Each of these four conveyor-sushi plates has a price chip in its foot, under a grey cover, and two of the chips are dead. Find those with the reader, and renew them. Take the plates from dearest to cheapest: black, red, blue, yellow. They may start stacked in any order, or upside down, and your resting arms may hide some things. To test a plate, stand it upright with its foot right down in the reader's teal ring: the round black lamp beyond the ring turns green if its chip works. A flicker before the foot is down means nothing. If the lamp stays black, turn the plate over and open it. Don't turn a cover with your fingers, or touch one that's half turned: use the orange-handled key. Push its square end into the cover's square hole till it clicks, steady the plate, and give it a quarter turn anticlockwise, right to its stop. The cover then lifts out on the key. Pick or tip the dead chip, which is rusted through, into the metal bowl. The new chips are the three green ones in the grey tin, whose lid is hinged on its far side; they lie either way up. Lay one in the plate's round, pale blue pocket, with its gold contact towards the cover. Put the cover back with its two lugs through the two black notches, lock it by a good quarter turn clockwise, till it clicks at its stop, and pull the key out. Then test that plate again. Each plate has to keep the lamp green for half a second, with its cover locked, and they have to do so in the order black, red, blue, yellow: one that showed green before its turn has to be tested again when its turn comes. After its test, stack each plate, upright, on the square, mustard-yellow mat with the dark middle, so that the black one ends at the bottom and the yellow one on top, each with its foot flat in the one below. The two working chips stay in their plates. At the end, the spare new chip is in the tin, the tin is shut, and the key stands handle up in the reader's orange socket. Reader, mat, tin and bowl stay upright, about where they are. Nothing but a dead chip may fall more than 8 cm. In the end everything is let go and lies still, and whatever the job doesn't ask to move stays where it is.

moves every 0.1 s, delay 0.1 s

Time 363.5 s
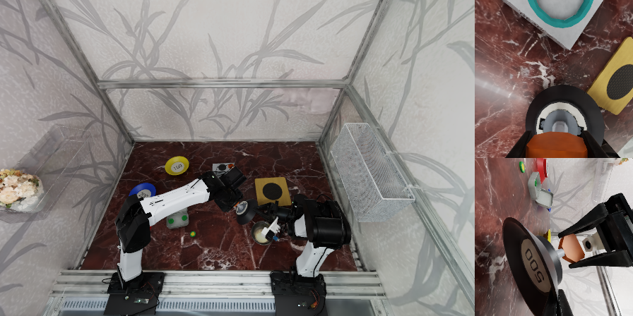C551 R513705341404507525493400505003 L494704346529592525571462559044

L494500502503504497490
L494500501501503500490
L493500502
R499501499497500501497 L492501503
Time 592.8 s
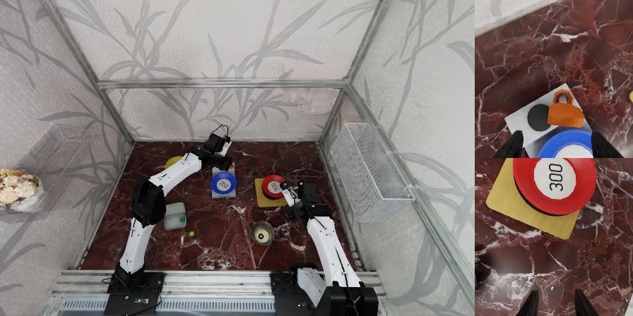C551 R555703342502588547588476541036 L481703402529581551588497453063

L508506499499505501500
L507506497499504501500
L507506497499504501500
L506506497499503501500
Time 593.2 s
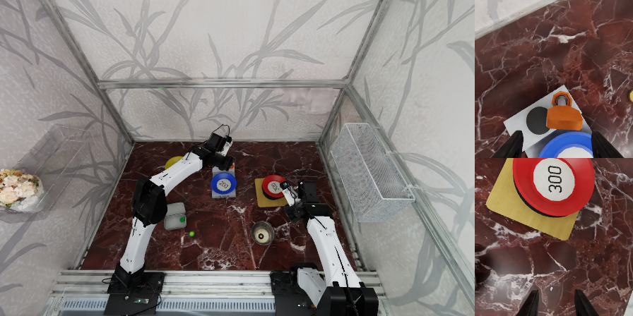C551 R555702342502588548588476541036 L481703402529581550588498452063

L506506497498503501500
L506506498
L504504499
L502502499
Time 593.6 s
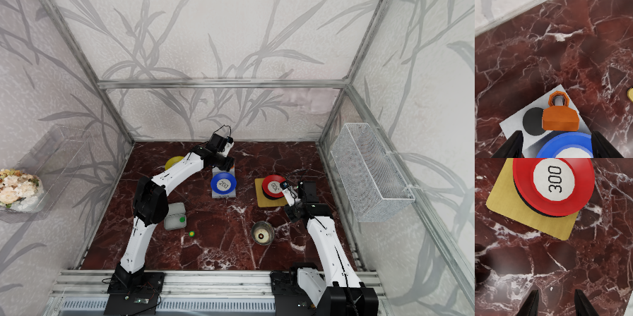C551 R555702342502588548588476541036 L483705402530582548586498450063

hold
L500497501
L500498501
hold
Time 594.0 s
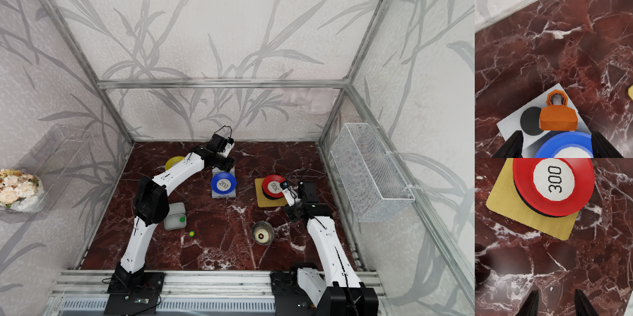C551 R555702342502588548588476541036 L483705402530582548586498449063

hold
hold
L500506500508501496500
L500512499516501493500
L500514498522502490500
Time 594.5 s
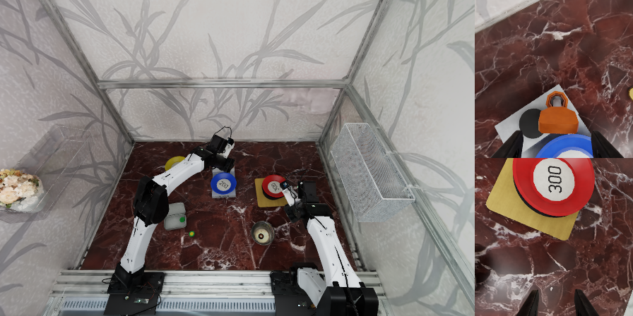C551 R555702342502588548588476541036 L480716398530583548586499448063

L507495508530502486500
L515472521530502484500
L514472525524501487500
L512476526517500491495
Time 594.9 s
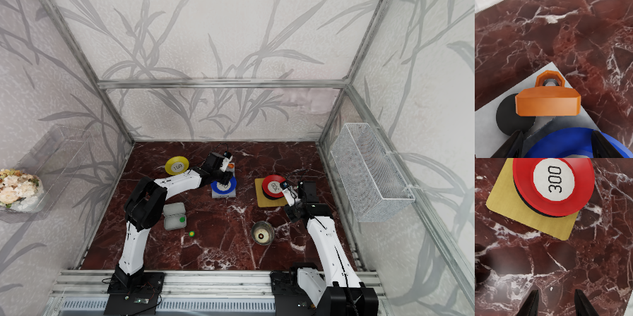C551 R555702342502588548588476541036 L483718398539570560584500446063

L509487520511499494495
L506498516506499497494
L505504516504499499500
L503500513504499499500
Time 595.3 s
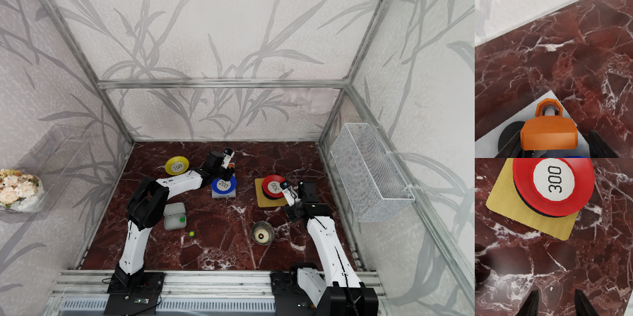C551 R555702342502588548588476541036 L486717402542565564584500445057

L501496510504499499500
L500493507504499498500
L500493507504499498500
L499493507504498498500
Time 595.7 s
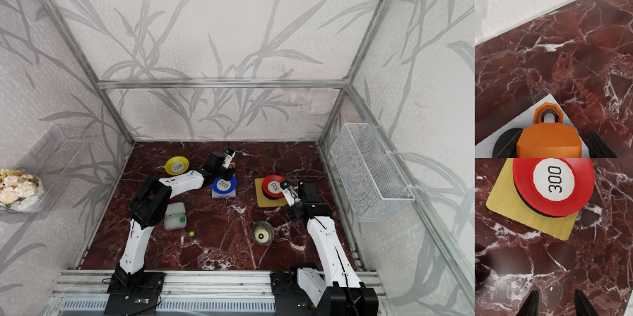C551 R555702342502588548588476541036 L487717403542564564583501445056

L499494507503498499500
L499495505503499499460
L498497504502499499460
L499499503501499499460
